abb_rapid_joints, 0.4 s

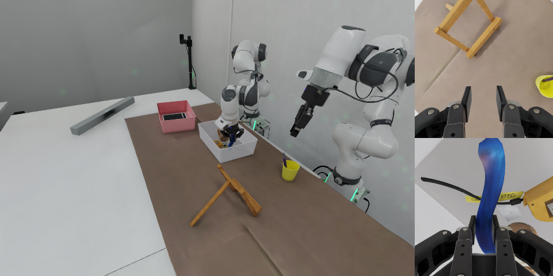R joints 23 20 18 -105 -5 103 -8, 399 -56 62, -28 -22 -94, 78 -62 -9, 25. L joints 13 -36 -13 -127 -14 110 55, 442 384 354, 31 -6 -95, -71 -68 -19, 34. Camera 1005 826 727, -38 -76 -53, -90 44 0
T_ROB_R: MoveAbsJ [23.4,19.7,17.8,-104.6,-4.8,102.5,-7.6], vmax, fine, tool0;
T_ROB_R: g_MoveTo 24.7;
T_ROB_L: MoveAbsJ [12.9,-36.3,-12.9,-127.2,-13.8,109.8,54.7], vmax, fine, tool0;
T_ROB_L: g_MoveTo 34.4;

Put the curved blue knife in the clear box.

T_ROB_R: MoveAbsJ [23.3,21.2,17.9,-105.8,-4.2,104.9,-7.1], vmax, fine, tool0;
T_ROB_R: g_MoveTo 0.3;
T_ROB_L: g_MoveTo 34.8;
